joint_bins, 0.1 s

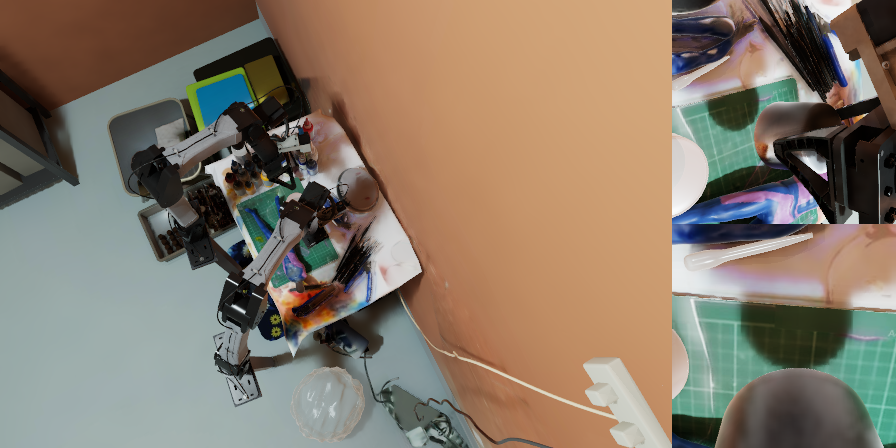R joints 40 119 103 -65 1 31, 338 67 102, 12 8 -99, 16 -99 -6, 62. L joints 20 93 80 -71 46 17, 328 200 203, 32 -66 -69, -11 -74 66, 91. Camera 272 -289 1450, 10 25 -96, 93 -36 0

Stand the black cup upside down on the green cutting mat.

128 129 121 137 128 128 155 129 122 122 129 125 139 255
